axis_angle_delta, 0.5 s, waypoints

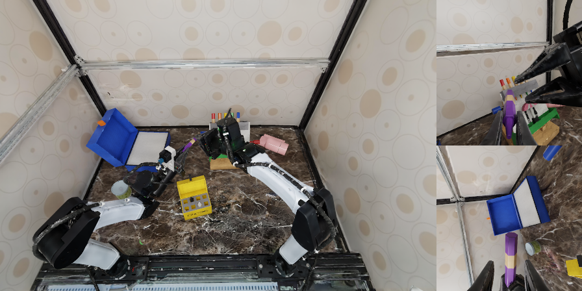R 384 9 309, 58 69 -43, -29 -31 -90, 34. L 349 66 295, 81 -54 25, -53 -84 -10, 15. Camera -127 -55 897, 64 -1 -77, -1 -100 0

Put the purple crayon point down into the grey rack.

right position: 1.7 1.7 -1.5; rotation: -0.27 -0.20 -0.94 0.7; gripper: 3.5
left position: 0.0 0.0 0.1; rotation: -0.83 -0.54 0.14 0.2; gripper: 0.0
